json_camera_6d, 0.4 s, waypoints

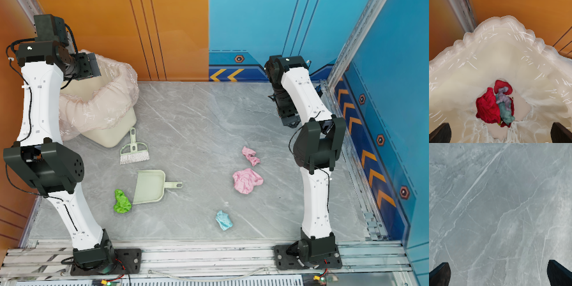R 272 -99 910, 38 44 81, 14 84 -52, 91. L -421 -220 786, -23 -12 97, 95 -26 19, 92. Camera 851, 2 -53 -85
{"right": {"position": [0.272, -0.099, 0.910], "rotation": [0.914, -0.315, -0.257, 0.144, 0.842, -0.520], "gripper": 0.091}, "left": {"position": [-0.421, -0.220, 0.786], "rotation": [-0.232, -0.957, -0.173, 0.946, -0.263, 0.190], "gripper": 0.092}}

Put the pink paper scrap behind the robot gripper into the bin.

{"right": {"position": [0.272, -0.099, 0.910], "rotation": [0.913, -0.315, -0.258, 0.144, 0.842, -0.520], "gripper": 0.091}, "left": {"position": [-0.325, -0.210, 0.753], "rotation": [-0.150, -0.976, -0.159, 0.971, -0.175, 0.161], "gripper": 0.092}}
